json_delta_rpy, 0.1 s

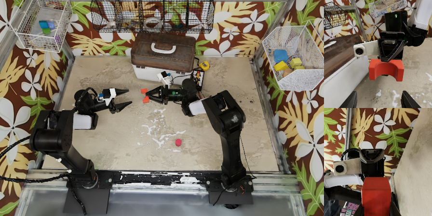R 347 54 173, -6 100 5, 23 6 -97, 29. L 329 144 187, 32 -95 0, -92 -31 -25, 50. Camera -134 -34 925, 48 3 -87, 2 -100 -2

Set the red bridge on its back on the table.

{"right": {"grip": 0.00}, "left": {"position": {"x": -0.3, "y": -1.2, "z": -0.8}, "rotation": {"roll": 0.0, "pitch": -0.1, "yaw": -0.2}, "grip": 0.53}}
